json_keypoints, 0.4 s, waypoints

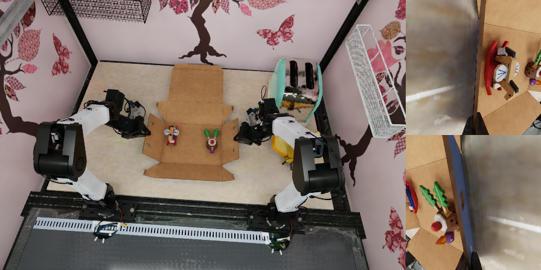R 294 -159 68, 14 61 -78, 0 -79 -61, 3. L 293 201 71, 15 -59 -79, 1 -80 60, 3. Camera -184 -35 915, 50 1 -87, 6 -100 2
{"right": {"points": [277.5, -231.8, 162.3, 293.8, -150.0, 75.2, 293.7, -168.3, 61.1]}, "left": {"points": [275.7, 272.8, 166.3, 293.2, 192.3, 78.3, 292.9, 210.7, 64.4]}}

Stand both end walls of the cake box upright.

{"right": {"points": [278.3, -233.0, 167.0, 295.3, -151.2, 80.3, 295.4, -166.9, 67.8]}, "left": {"points": [275.8, 272.6, 172.3, 294.1, 194.5, 82.5, 294.0, 210.7, 70.7]}}
